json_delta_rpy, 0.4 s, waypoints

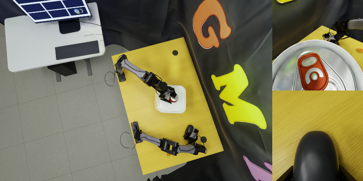R 489 -438 -9, 36 53 -76, 81 -59 -2, 64. L 333 -94 333, 58 -71 -39, -78 -63 0, 65. Camera 59 -96 1330, 3 13 -99, 96 -27 0

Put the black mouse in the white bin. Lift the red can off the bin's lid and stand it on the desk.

{"right": {"position": {"x": -0.6, "y": 1.3, "z": -7.9}, "rotation": {"roll": -0.7, "pitch": -0.1, "yaw": 0.6}, "grip": 0.62}, "left": {"position": {"x": -0.9, "y": 0.5, "z": 5.5}, "rotation": {"roll": -1.5, "pitch": -0.9, "yaw": 0.1}, "grip": 0.64}}
